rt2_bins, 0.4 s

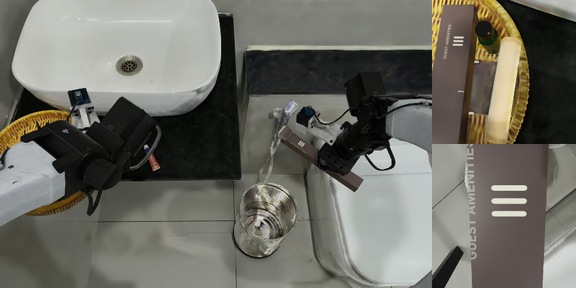R 340 -252 18, 13 20 -97, 77 -64 -3, 28. L 298 221 131, 53 38 -76, 39 -91 -18, 31. Camera 0 -2 701, 49 -1 -87, 0 -100 1

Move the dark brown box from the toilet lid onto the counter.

0 126 163 139 128 127 136 187 124 146 131 120 136 124 170
